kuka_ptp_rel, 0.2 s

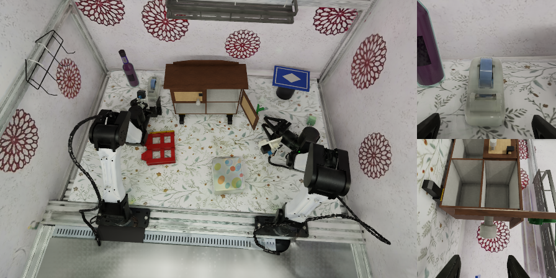R joints -13 103 29 64 -61 -96, 382 -240 139, 66 74 -7, 4 5 100, 46. L joints -1 134 54 71 0 1, 543 289 45, 99 -3 -14, -3 -100 0, 91. Camera -122 -21 935, 46 1 -89, 5 -100 1

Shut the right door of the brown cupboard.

R: PTP_REL {A1 -0.55, A2 -0.40, A3 -0.36, A4 -0.11, A5 -0.12, A6 -0.08}
R: GRIP(46.4)
L: GRIP(91.5)
